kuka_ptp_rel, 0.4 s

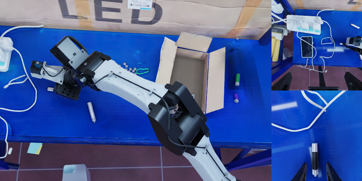R joints 49 137 112 -37 -15 -26, 341 155 35, 10 51 -85, 98 -20 0, 36. L joints 12 77 97 -84 5 11, 274 353 296, 44 0 -90, 0 -100 0, 95. Camera 0 -1 853, 37 -9 -92, -3 -100 8

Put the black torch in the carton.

R: PTP_REL {A1 0.14, A2 0.44, A3 -1.56, A4 2.21, A5 -0.04, A6 0.10}
R: GRIP(36.2)
